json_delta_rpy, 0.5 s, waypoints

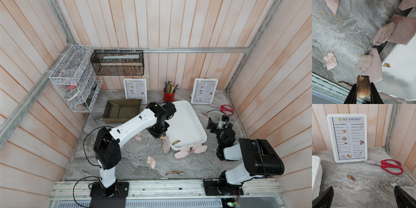R 363 -344 120, 98 -16 -14, -16 -99 -1, 94. L 250 33 154, 5 -5 -100, 68 -73 7, 21. Camera -110 52 879, 63 0 -78, -1 -100 -1

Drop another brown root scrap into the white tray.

{"right": {"position": {"x": 0.0, "y": 0.0, "z": 0.1}}, "left": {"position": {"x": 58.8, "y": -120.6, "z": -50.0}, "rotation": {"roll": -4.3, "pitch": -3.6, "yaw": -0.5}, "grip": 0.00}}
